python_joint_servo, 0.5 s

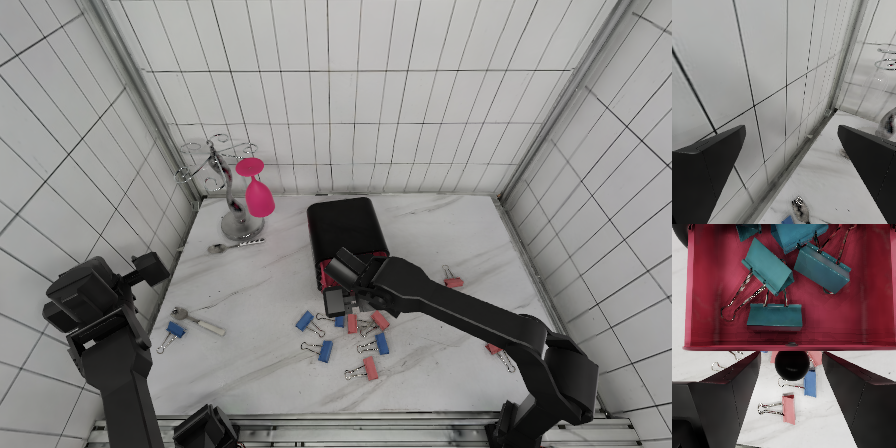R joints 55 102 89 -60 17 43, 266 -4 158, 40 7 -92, 16 -99 0, 56. L joints 38 53 45 -10 0 0, 266 513 282, 75 59 -31, 62 -79 0, 86. Camera -41 58 802, 64 0 -77, 0 -100 0
right.servo_j([0.967, 1.787, 1.558, -1.046, 0.289, 0.759])
right.gripper.move(0.056)
left.servo_j([0.670, 0.920, 0.778, -0.180, 0.000, 0.007])
left.gripper.move(0.086)

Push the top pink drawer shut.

right.servo_j([0.912, 1.864, 1.658, -1.050, 0.275, 0.703])
right.gripper.move(0.058)
